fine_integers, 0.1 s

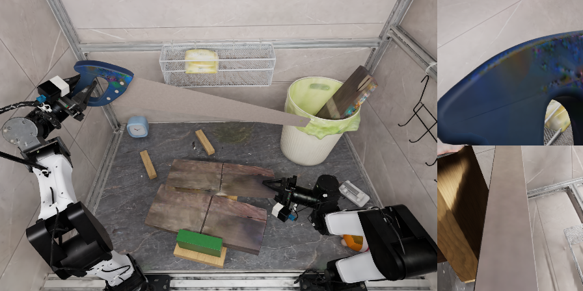R 270 -110 181, 35 94 -3, 27 -7 96, 19. L 369 370 532, 72 -63 29, -38 -70 -60, 27. Camera -134 34 876, 64 1 -77, 0 -100 -2
26992,-11042,18123,6968,21078,21439,1902,36922,37039,53165,14155,-11917,24944,2679

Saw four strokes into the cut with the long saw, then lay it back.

23521,-7864,23578,2491,21240,22745,0,42266,42275,49733,16523,-10940,25057,0
